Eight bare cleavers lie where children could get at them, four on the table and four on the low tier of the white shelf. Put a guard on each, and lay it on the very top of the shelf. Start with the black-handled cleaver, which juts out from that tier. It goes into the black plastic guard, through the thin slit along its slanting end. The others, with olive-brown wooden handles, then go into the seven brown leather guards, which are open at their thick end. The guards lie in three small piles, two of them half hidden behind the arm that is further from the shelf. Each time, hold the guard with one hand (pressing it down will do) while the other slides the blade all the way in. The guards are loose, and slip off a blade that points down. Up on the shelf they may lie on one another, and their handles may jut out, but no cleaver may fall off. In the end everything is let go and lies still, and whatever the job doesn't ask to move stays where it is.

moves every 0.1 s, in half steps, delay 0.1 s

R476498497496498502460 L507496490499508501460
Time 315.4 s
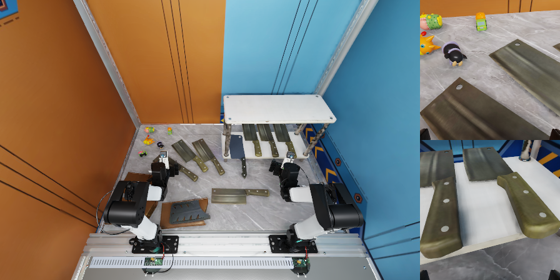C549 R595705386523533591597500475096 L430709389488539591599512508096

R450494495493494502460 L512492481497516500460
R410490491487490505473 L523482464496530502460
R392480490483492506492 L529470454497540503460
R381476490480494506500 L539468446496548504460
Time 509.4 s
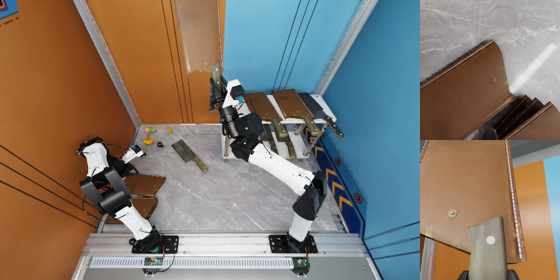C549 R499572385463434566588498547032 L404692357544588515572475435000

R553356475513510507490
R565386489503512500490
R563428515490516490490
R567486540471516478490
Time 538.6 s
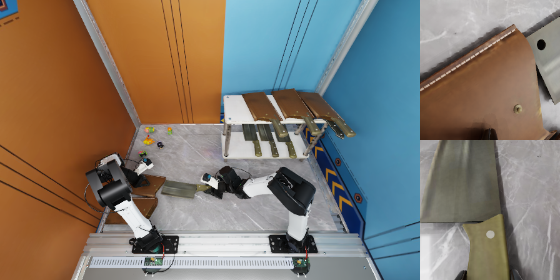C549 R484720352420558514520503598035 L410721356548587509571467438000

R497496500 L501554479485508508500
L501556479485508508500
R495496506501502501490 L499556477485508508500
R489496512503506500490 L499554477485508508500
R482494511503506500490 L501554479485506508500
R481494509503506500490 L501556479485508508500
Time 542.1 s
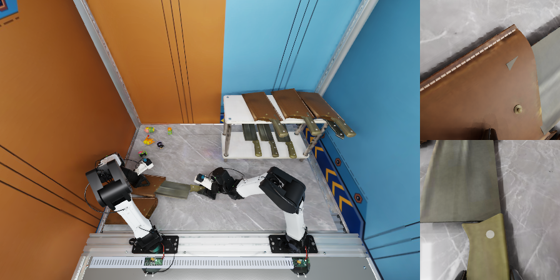C549 R476720352417555515520504598035 L410721356549587509571467438000

R576494492500502492490 L495572468481510512500
R566500493498500490490 L492572468481510512500
R545498493498498490490 L492572468481510512500
R514498491500496494490 L492572468481510512500
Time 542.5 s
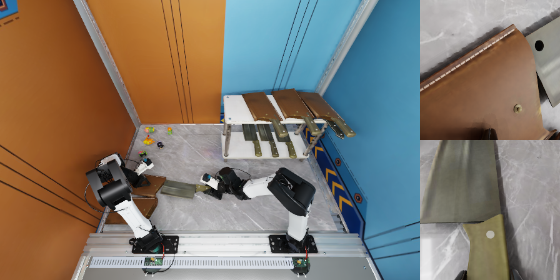C549 R485720352419557516522504597035 L410721356549587509571466438000

R498500493501496496490 L492572468481510512500
R496498496 L492572468481510512500
R497496500 L493572469482510513500
L493572469482510513500
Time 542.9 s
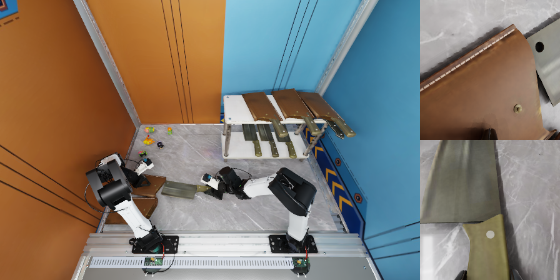C549 R484720352420558514521505598035 L410721356549587509571466438000

L492572468481510512500
R504500501 L492572468481510512500
R504500501 L492572468481510512500
R504500501 L493572469481510512500
R503500503 L492572468482510513500
R503500503 L492572468481510512500
R503500503 L492572468481510512500
R503498503 L493572469481510512500
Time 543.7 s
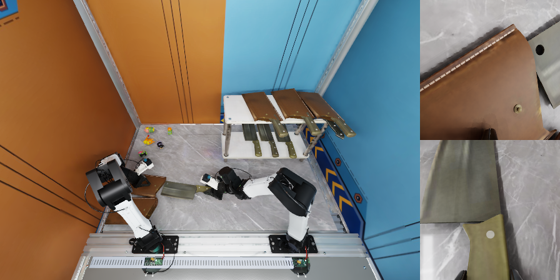C549 R484720351420558514520505598035 L410721356549587509571466438000

R503498503 L493572469481510512500
R503498503 L492572468481510512500
R502498504 L492572468481510512500
R502496504 L492572468481510512500
R502496504 L493572469482510513500
R502496504 L492572468481510512500
R502496504 L492572468481510512500
R502496504 L493572469481510512500
R502496504 L493572469481510512500
R502496504 L492572468481510512500
R502496504 L492572468482510513500
R502496504 L493572469482510513500
R502496504 L492572468481510512500
R500496503 L492572468481510512500
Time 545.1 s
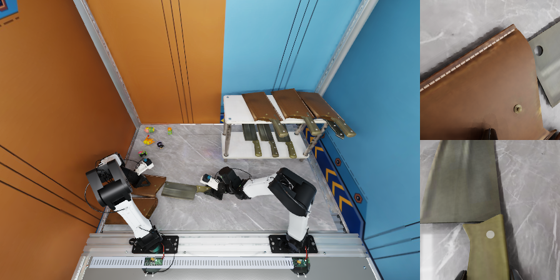C549 R485720351420559514520504598035 L410721356549587509571466438000

R500496503 L492572468481510512500
R499496501 L492572468481510512500
R499494501 L492572468482510513500
R497490500499500499490 L492572468482510513500
R497484500 L493572469481510512500
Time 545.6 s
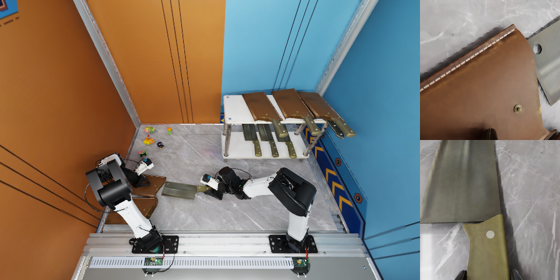C549 R485721351421559514521504598035 L410721356549587509571466438000

R493474502 L493572469481510512500
R489468503502500504490 L492572468482510513500
R490472502 L492572468481510512500
R492478500 L492572468481510512500
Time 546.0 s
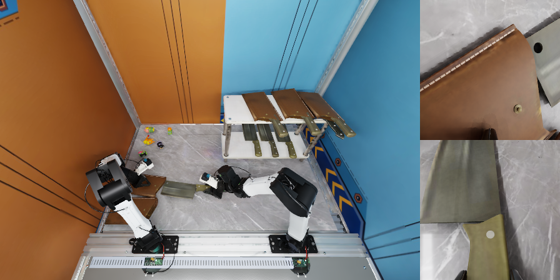C549 R484718352421559514521504598035 L410721356549587509571466438000

R494486497 L492572468481510512500
R494488497 L492572468481510512500
R494488497 L492572468481510512500
R496488499 L493572469481510512500
R496488499 L492572468481510512500
R496488499 L492572468481510512500
R496488499 L493572469481510512500
R496488499 L493572469481510512500
R496488499 L492572468481510512500
R497490497 L493572469481510512500
R497492497 L492572468482510513500
